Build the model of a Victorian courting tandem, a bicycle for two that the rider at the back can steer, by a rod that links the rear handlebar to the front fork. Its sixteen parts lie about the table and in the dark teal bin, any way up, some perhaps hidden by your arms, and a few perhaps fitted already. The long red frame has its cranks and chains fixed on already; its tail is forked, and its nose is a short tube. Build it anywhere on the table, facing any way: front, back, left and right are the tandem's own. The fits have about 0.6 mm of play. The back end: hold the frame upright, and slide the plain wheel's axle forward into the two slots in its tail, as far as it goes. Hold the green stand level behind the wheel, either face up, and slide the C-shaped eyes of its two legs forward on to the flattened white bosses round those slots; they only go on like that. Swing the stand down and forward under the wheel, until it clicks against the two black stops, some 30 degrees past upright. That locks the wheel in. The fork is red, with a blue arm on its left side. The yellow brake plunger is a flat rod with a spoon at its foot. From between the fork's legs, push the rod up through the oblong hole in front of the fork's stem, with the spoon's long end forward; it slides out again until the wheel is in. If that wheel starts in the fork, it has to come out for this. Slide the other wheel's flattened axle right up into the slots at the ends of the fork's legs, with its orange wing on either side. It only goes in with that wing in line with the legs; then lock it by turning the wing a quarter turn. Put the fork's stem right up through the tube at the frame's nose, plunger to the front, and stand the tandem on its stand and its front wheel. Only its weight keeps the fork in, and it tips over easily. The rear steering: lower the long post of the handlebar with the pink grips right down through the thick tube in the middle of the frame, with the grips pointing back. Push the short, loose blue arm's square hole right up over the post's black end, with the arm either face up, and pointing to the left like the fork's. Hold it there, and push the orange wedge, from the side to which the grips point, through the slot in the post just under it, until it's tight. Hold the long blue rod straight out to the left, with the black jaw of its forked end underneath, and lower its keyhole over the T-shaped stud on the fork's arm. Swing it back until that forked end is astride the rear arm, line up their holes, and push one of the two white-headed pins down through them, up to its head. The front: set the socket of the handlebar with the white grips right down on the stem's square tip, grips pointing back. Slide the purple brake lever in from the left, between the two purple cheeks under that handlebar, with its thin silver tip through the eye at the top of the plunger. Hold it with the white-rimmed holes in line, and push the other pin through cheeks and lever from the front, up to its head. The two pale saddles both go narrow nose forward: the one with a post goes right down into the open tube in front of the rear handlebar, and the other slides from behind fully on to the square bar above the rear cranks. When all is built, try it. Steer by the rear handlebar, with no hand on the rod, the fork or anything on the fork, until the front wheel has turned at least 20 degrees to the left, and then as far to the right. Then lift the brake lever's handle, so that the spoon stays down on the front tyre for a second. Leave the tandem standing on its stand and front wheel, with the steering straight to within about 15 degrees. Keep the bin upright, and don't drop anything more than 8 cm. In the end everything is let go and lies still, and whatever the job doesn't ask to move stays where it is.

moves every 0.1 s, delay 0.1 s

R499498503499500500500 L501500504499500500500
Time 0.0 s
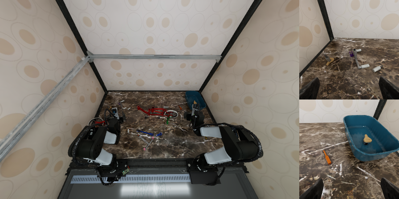C550 R595681363520543588598489483093 L430672355474518595596509525093

R498497505498499501500 L502501508497501500500
R497493508497499501500 L503500513496502499500
R496487513497498502500 L503497517495502499500
R494481514497498502500 L504495519495502499500
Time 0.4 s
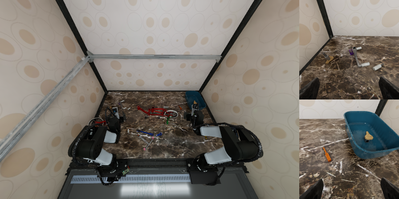C550 R595682363520547586598488484093 L430674357474522594596510524093

R494479513497498502500 L506493519494503499500
R493477511496497503500 L507491519493504498500
R494476510495497503500 L508490518492505497500
R493474507493497504500 L509489517491505497500
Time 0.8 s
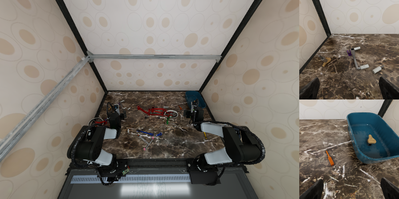C550 R593679367517551584598488487093 L431673362475529593597512522093

R492471505493497504500 L508489515489505496500
R492469501491497504500 L508487513488504496500
R492468497490497504500 L508485511487504496500
R492465491489497504500 L507482506486504495500
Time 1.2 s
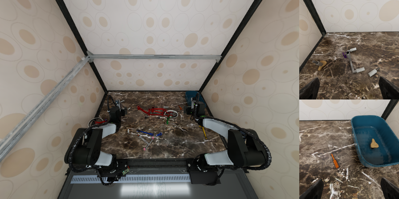C550 R591670370512559580599490492093 L433669368480539590598512517093

R492463486488497505500 L508481502486505495500
R493461479488497505500 L507478495485505495500
R493461474487497505500 L507477491485504494500
R493462466486497505500 L507474485484504494500
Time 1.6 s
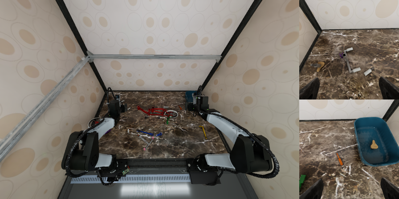C550 R589659368508565575600493495093 L435663370484550585599511512093

R493461461486497505500 L507473481484503494500
R493461455485497506500 L507471474484503494500
R493461450485497506500 L506471469484503494500
R494464447486498505500 L506470462483503493500
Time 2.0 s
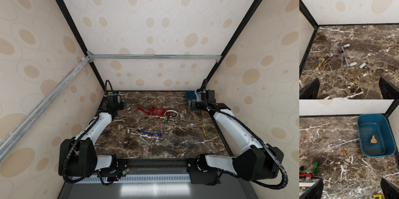C550 R587645358502575567600497500093 L437653366490563577599508507093

R494468444486498505500 L506470458483503493500
R496474447487498505500 L506471454484502493500
R497478451488499504500 L506473451484502494500
R497485461491499503500 L505480457487501495500
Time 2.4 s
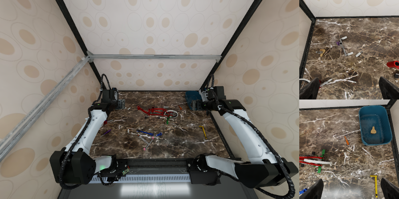C550 R586636347499580560600500501093 L438644358494572570600505504093

R497487465492499503500 L505480457488501495500
R498487469494500503500 L505482457488501495500
R498486474496500503500 L504482462490501495500
R498488481 L504482464492500495500
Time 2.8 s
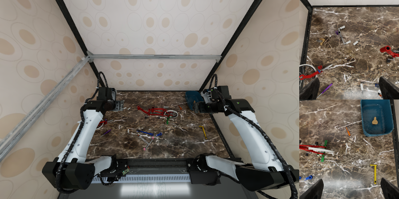C550 R586633339497585553600502502093 L439639348497579561600502502093

R499491487 L503485467493500495500
R499493491 L503486469494500496500
R499492494 L503486474495500496500
R499491495 L502489480497499497500
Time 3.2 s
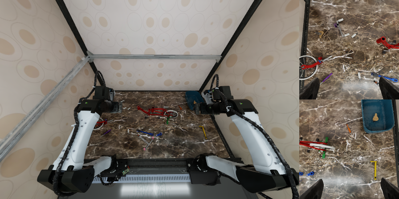C550 R586633336496586551600503502093 L440635339499583555600500501093

R499491495 L502490483498499497500
R499492496 L502491484498499497500
R499495496 L502489484499499497500
R500498498 L503487484500500497500
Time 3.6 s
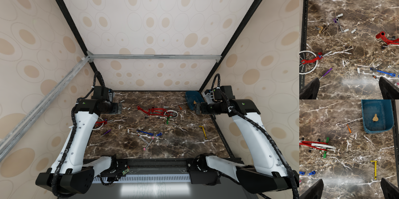C550 R586631335496585552600504502093 L440635337500585552600500501093

L503487484500500497500
L503487485499500497500
L502489488500499497500
L502491491500499497500
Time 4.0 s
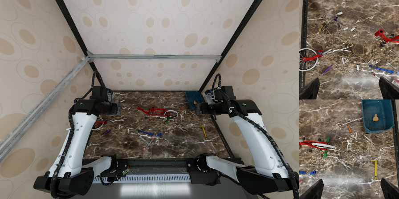C550 R585631335495585552600505502093 L440632334500586551600499501093

L502494492
L502493493
L502493494
L502493494
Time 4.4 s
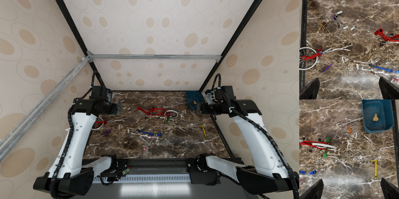C550 R585631335495585552600505502093 L440633333501586551600498501093

L501493495
L501495496
L500497498
hold
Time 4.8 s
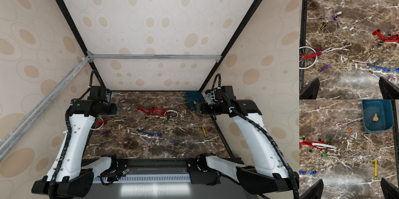C550 R585631335495585552600505502093 L441631332502586552600496502093

hold
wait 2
L497504504498502503500
L494508507496503505500
L491514510493504508500
